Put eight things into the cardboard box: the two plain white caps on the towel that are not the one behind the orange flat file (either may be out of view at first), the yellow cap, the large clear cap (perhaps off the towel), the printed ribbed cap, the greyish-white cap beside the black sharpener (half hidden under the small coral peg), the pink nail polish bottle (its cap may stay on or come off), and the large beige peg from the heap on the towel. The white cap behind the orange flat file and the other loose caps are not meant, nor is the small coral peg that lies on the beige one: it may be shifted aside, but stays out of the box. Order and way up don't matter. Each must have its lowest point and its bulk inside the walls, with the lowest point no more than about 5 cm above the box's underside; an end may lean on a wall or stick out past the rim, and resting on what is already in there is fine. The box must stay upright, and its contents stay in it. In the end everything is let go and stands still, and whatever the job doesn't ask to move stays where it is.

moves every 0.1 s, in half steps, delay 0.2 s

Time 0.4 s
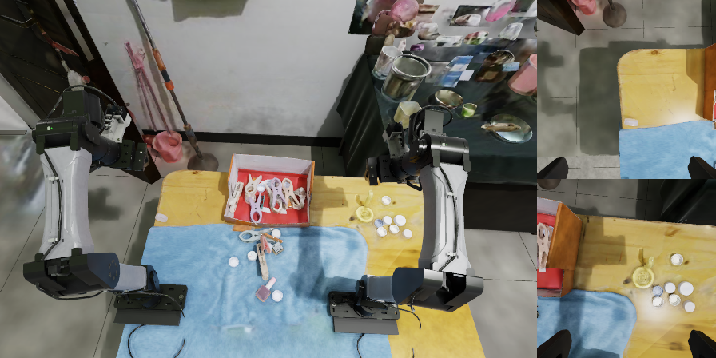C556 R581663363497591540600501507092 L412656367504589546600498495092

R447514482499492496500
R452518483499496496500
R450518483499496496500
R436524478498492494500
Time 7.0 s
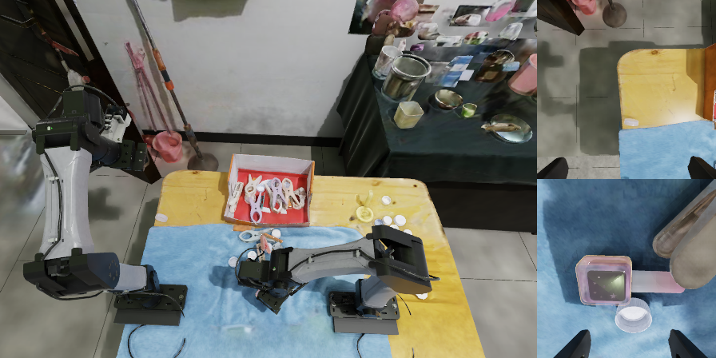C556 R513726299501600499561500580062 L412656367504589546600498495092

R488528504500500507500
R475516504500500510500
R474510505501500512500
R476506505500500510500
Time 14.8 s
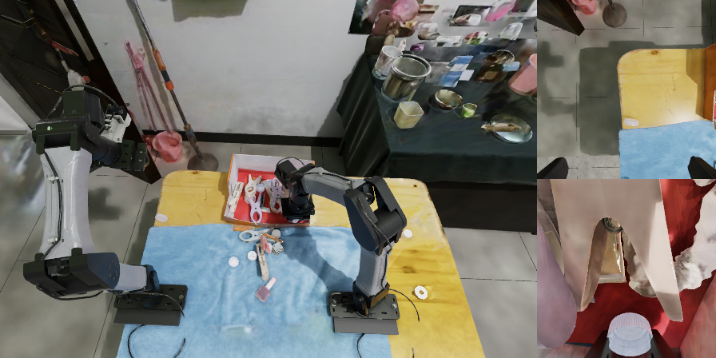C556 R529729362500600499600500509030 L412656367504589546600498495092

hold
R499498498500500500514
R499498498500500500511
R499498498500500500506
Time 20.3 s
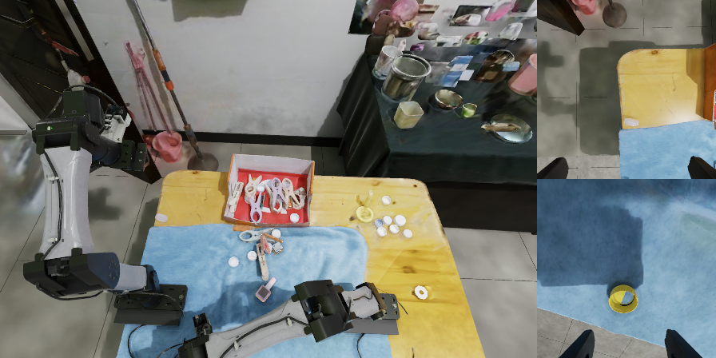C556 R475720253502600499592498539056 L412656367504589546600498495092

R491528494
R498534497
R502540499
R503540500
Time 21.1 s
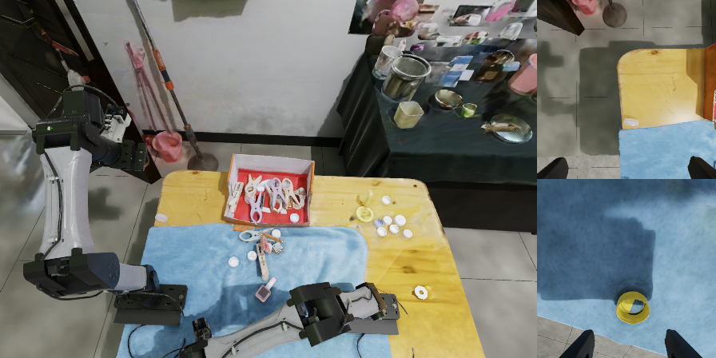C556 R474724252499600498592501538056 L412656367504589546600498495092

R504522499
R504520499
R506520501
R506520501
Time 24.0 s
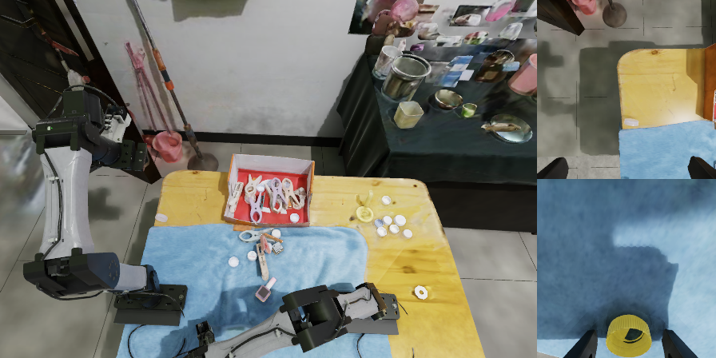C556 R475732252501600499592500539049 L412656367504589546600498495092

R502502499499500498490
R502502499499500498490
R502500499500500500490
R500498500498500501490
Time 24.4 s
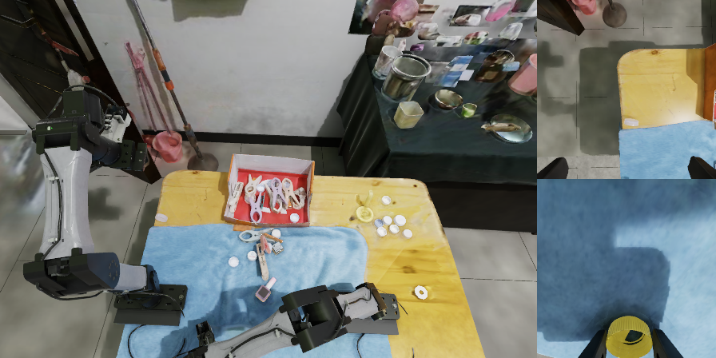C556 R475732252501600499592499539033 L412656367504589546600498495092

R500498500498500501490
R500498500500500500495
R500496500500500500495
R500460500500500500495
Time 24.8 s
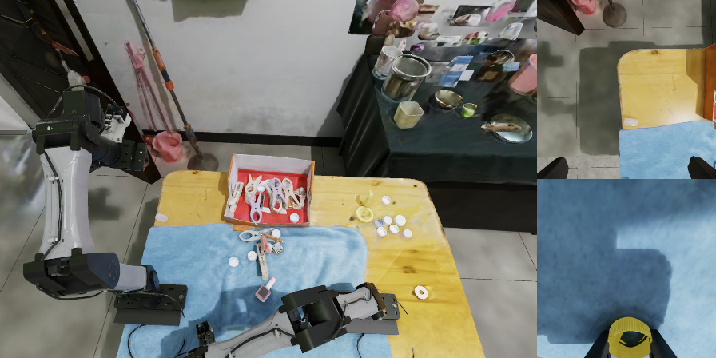C556 R475732252501600499592499539030 L412656367504589546600498495092

R502424499500500500505
R500390500
R502366499
R510394503
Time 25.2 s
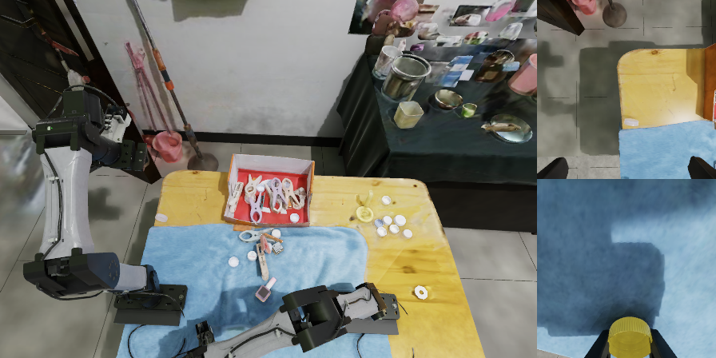C556 R474727252501600499592499539030 L412656367504589546600498495092

R519428506
R523456508
R516458505
R508458501
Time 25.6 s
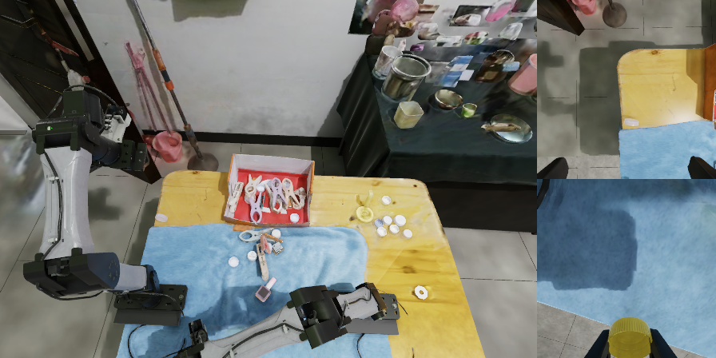C556 R474719252502600500592498539030 L412656367504589546600498495092

R506458501
R502460499
R499466498496500505500
R499478498
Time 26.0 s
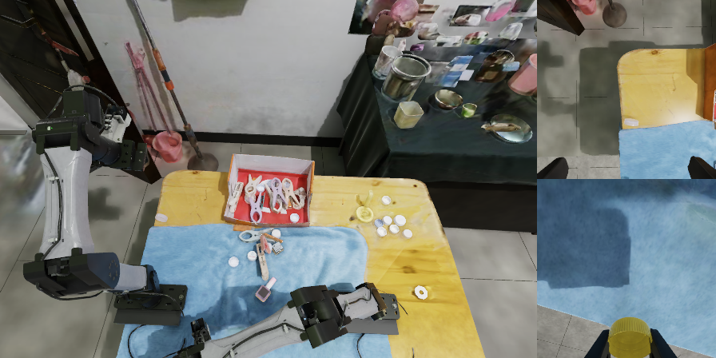C556 R475717252503600500592497539030 L412656367504589546600498495092

R499492498
hold
R499506498
R499506498
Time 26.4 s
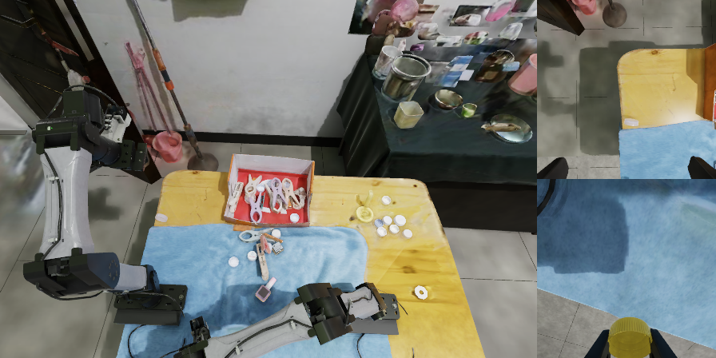C556 R475713252501600499592499539030 L412656367504589546600498495092

R499506498
R499506498
R499506498
R499506498
R499506498
R499506498
R499506498
R509506528500502500500
R519506556500504500500
R520502553
R514488565498504507500
R509484568496504511500
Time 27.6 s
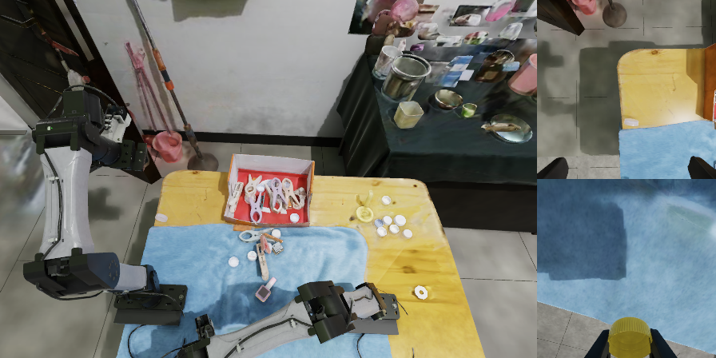C556 R479716258505600500593495536030 L412656367504589546600498495092

R521488582498502507500
R513490563498500507500
R511494564499500508500
R516498568499498508500
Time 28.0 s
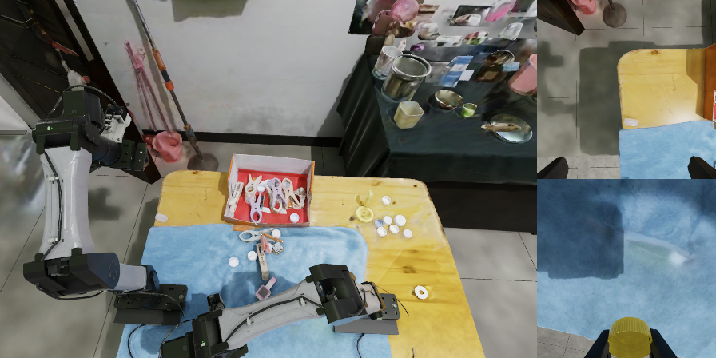C556 R483714268504600500595496531030 L412656367504589546600498495092

R526498581499500506500
R515494566499498506500
R514494565499498508500
R519496568500498507500
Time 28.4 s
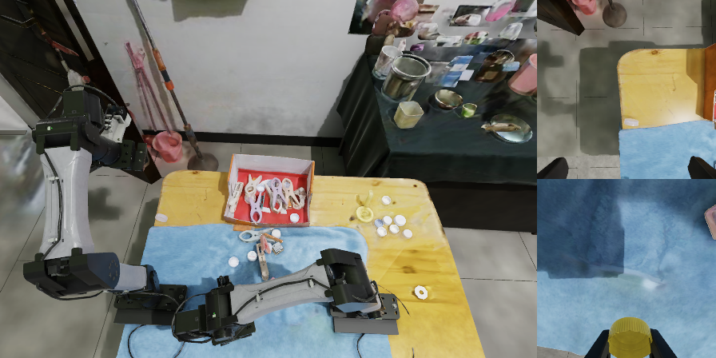C556 R487714279504600499596496527030 L412656367504589546600498495092

R530498580499498506500
R518496567
R518496567499498506500
R521498567501498504500
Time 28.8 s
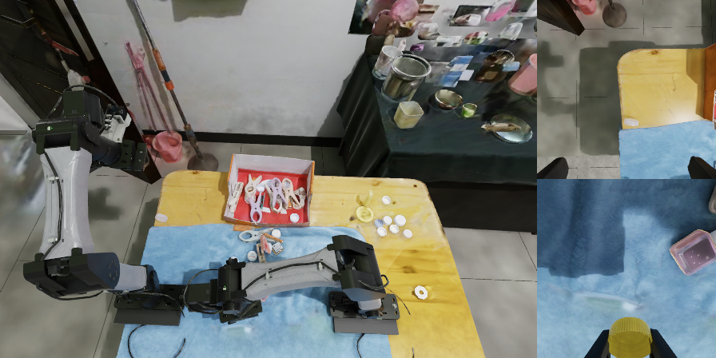C556 R491714290503600499597497524030 L412656367504589546600498495092

R529500578
R524500565501498504500
R522498566502498506500
R525500569502496506500
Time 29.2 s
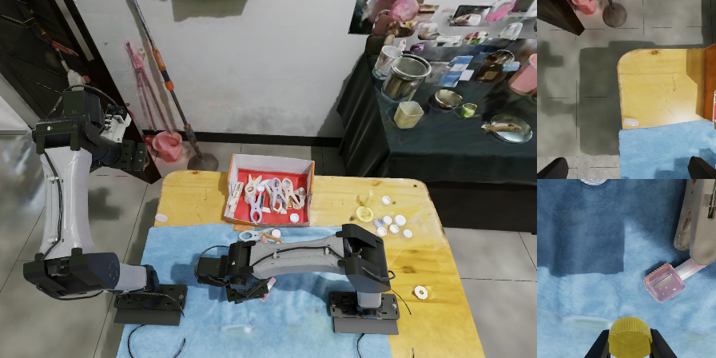C556 R494714301503600498598497520030 L412656367504589546600498495092

R530500580501498504500
R523500568
R524500565501496504500
R527500565501494504500
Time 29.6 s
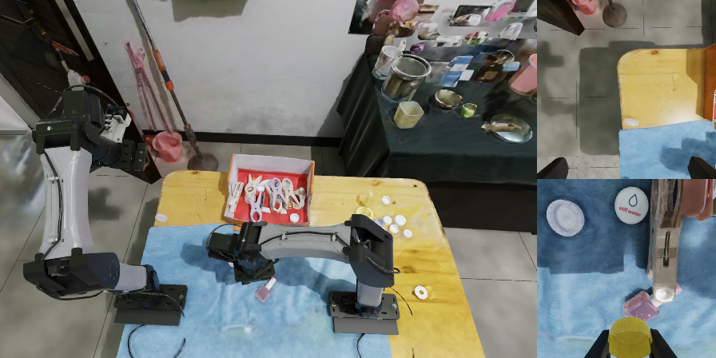C556 R498713313502600498599498516030 L412656367504589546600498495092

R531500577501496504500
R525500566
R525500564502496503500
R527500565502496503500
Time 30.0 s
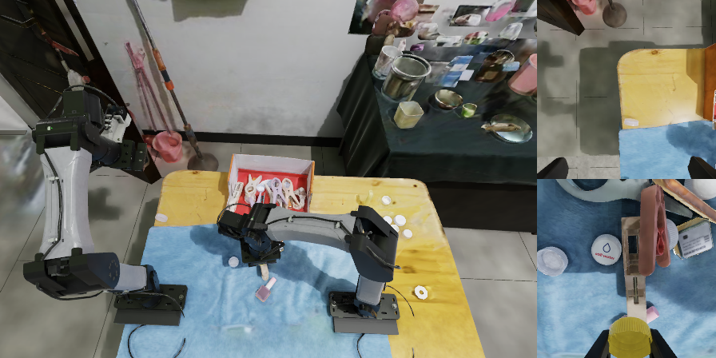C556 R502713324502600497599498513030 L412656367504589546600498495092

R531500577502498503500
R525500566
R523500568502496503500
R520500570502494503500
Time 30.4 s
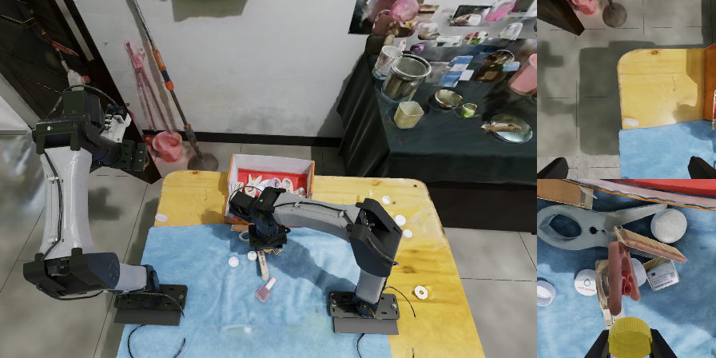C556 R507713334502600497600499509030 L412656367504589546600498495092

R521500584502496503500
R519504571
R522510569500496500500
R525514569499496498500
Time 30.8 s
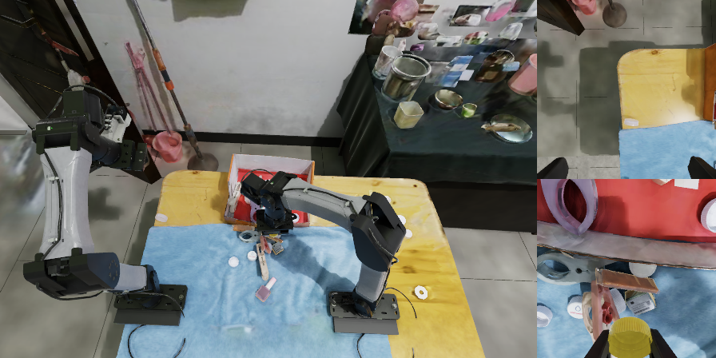C556 R511712345499600499600501506030 L412656367504589546600498495092

R527512582499498498500
R525512566
R523534548498496497500
R520552530496494495500
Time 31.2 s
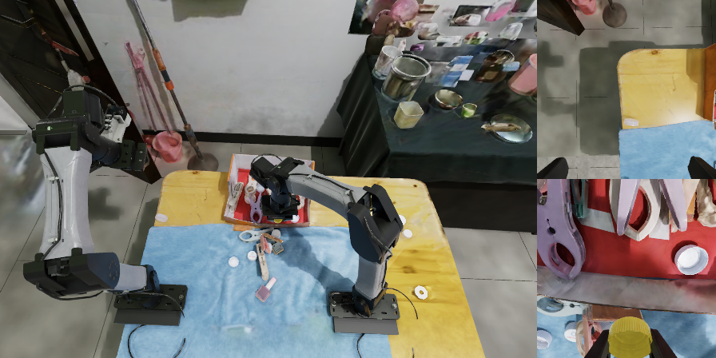C556 R514712357498600500600502503030 L412656367504589546600498495092

R517564530496494495500
R516568531499496496500
R514564522
R510558513
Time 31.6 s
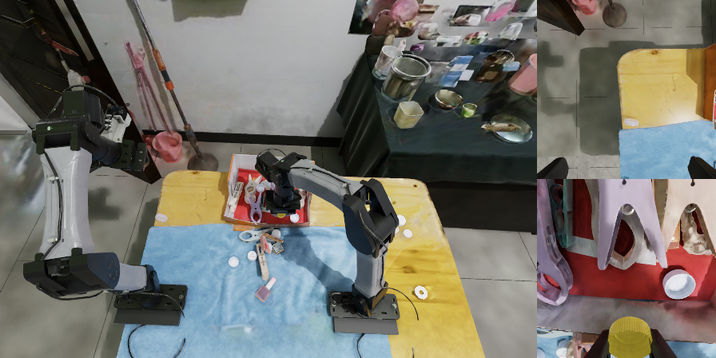C556 R517717361499600498600501503030 L412656367504589546600498495092

R505552506500494500500
R505548506
R505546506
R506546505
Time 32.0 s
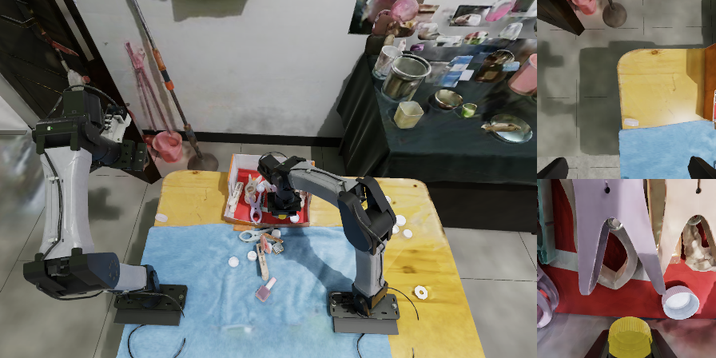C556 R517722361499600499600501504030 L412656367504589546600498495092

R507546502
R508544501
R508538504
R508532504
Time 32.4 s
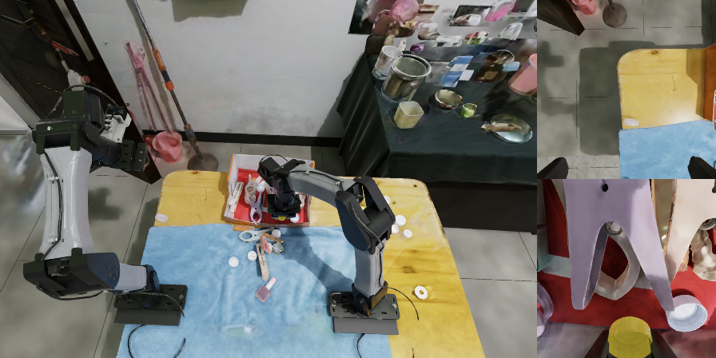C556 R517725361499600499600501504030 L412656367504589546600498495092

R508528504
R508528501
R508528501
R510528500498496497500
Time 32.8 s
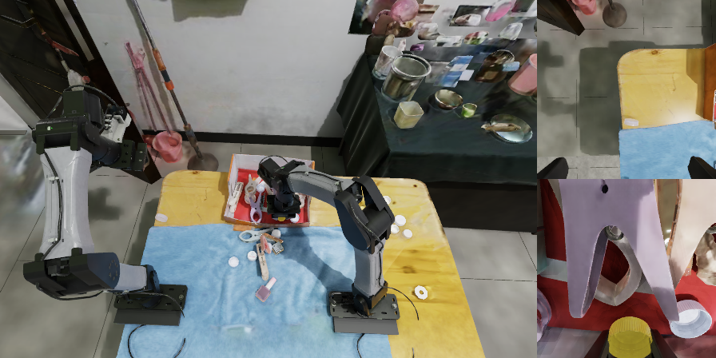C556 R517725362498600500600502504030 L412656367504589546600498495092

R510524500
R507514502
R501504504
hold
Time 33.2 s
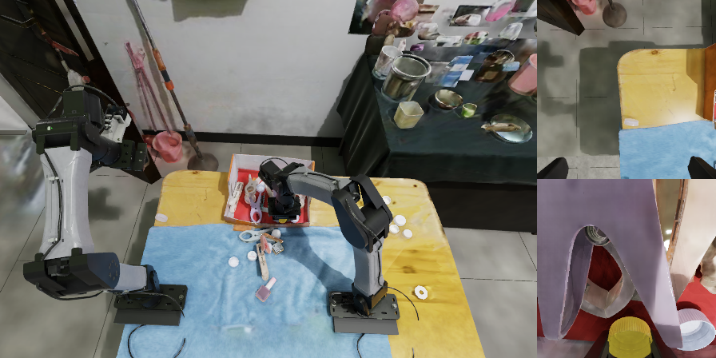C556 R518729361500600498600500505030 L412656367504589546600498495092

hold
hold
hold
R499500498500500500514
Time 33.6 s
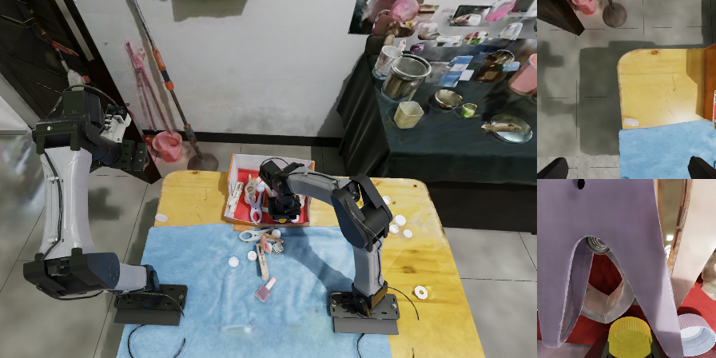C556 R518729362499600498600501506030 L412656367504589546600498495092

R499500498500500500511
R500500500499500498506
R500500500
R500498500
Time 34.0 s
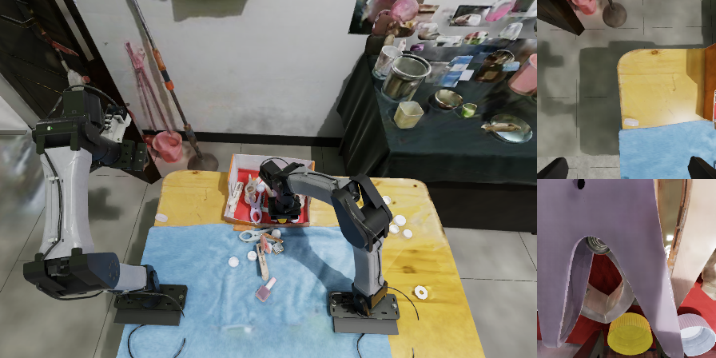C556 R518729362499600498600501506041 L412656367504589546600498495092

R500496500
R498464501
R498434501
R490396493
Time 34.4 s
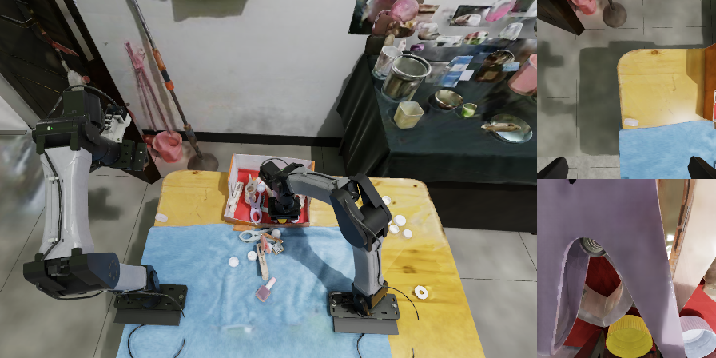C556 R518729362500600498600500506041 L412656367504589546600498495092

R482370479
R470394453500498500504
R457422430500498500505
R451454414
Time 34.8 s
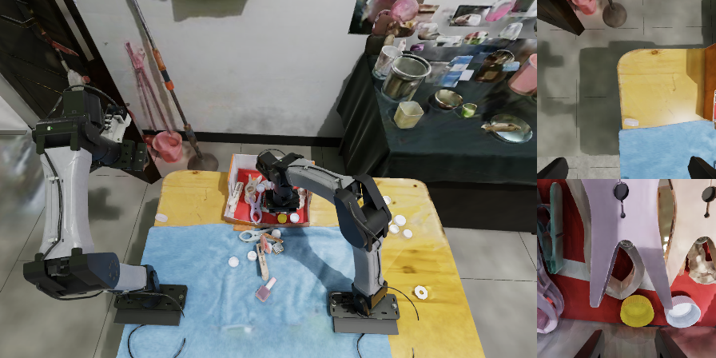C556 R514717363499600499600501507042 L412656367504589546600498495092

R467468440
R464470449501506502500
R456470448504506502500
R443472441502506503500
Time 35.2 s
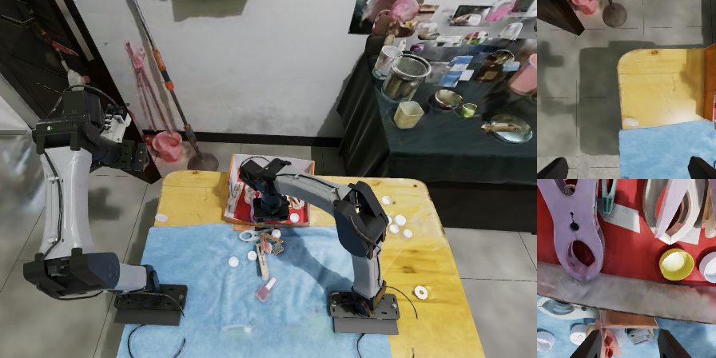C556 R507715351501600497599499512045 L412656367504589546600498495092

R453474450
R456480451501506502507
R456488448499508498507
R446492438499506498500
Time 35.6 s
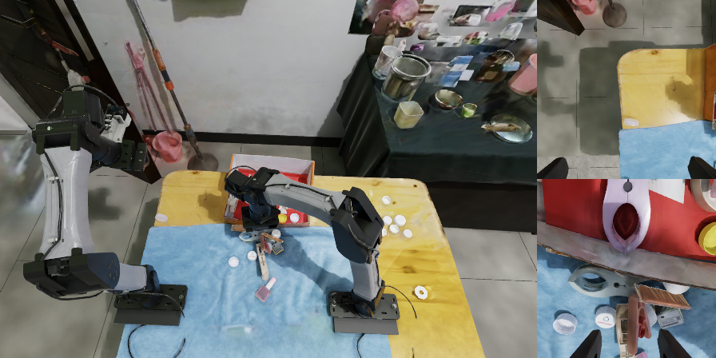C556 R498712344499600499599501514048 L412656367504589546600498495092

R459496448
R460496447499504496500
R458496447499506496500
R445496441500506497500
